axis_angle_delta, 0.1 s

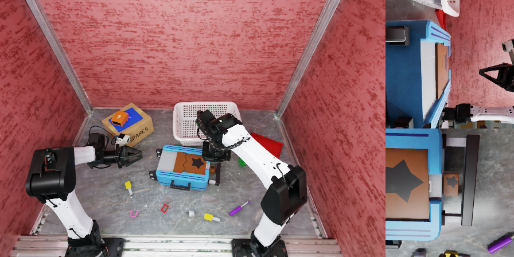R 282 -136 192, 14 -1 -99, -11 -99 0, 0. L 338 183 132, 18 -98 -11, -2 -12 99, 33. Camera -135 -45 882, 64 -1 -77, 1 -100 1

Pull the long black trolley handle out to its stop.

right position: 0.0 0.0 0.0
left position: -0.4 -0.3 0.6; rotation: -0.90 0.19 -0.39 2.7; gripper: 3.2
